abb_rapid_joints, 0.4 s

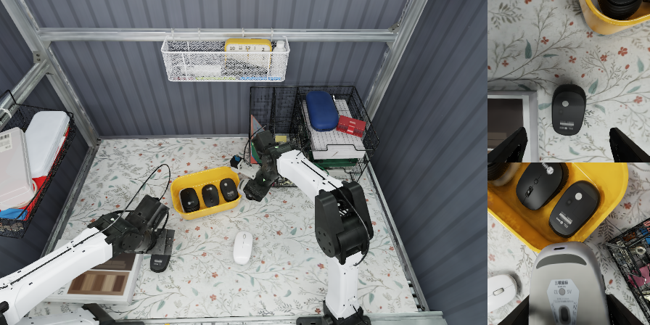R joints 22 113 92 -52 -10 -35, 401 -105 113, 19 29 -94, 86 -51 2, 64. L joints -35 70 47 -50 -13 -28, 224 192 109, 35 1 -94, -5 -100 -3, 82. Camera -118 -50 886, 63 -2 -77, -2 -100 1
T_ROB_R: MoveAbsJ [22.3,112.9,92.1,-51.5,-10.4,-35.4], vmax, fine, tool0;
T_ROB_R: g_MoveTo 63.9;
T_ROB_L: MoveAbsJ [-34.5,70.0,47.1,-50.0,-13.3,-28.4], vmax, fine, tool0;
T_ROB_L: g_MoveTo 82.1;

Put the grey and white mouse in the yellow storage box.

T_ROB_R: MoveAbsJ [36.1,127.2,116.2,-57.4,12.0,12.9], vmax, fine, tool0;
T_ROB_R: g_MoveTo 23.3;
T_ROB_L: MoveAbsJ [-35.0,65.8,44.0,-49.2,-11.6,-26.4], vmax, fine, tool0;
T_ROB_L: g_MoveTo 83.0;
